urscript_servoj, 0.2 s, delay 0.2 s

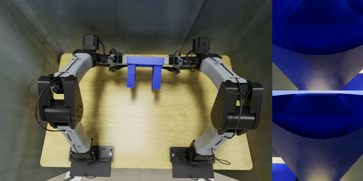R joints -1 111 73 -29 -71 -91, 397 -77 150, 15 94 -30, 91 -1 41, 30. L joints -1 114 77 -30 71 92, 404 62 146, 11 -95 -30, -91 3 -41, 30. Camera 39 25 781, 33 1 -94, 1 -100 0
servoj([-0.0154, 1.9290, 1.2737, -0.5079, -1.2375, -1.5893]) # right
rq_move(171) # right
servoj([-0.0186, 1.9872, 1.3370, -0.5253, 1.2411, 1.5981]) # left
rq_move(172) # left

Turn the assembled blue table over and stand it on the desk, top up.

servoj([-0.0259, 1.7924, 1.1410, -0.2099, -1.2388, -1.5834]) # right
rq_move(255) # right
servoj([-0.0251, 1.8195, 1.1586, -0.1773, 1.2276, 1.5534]) # left
rq_move(255) # left
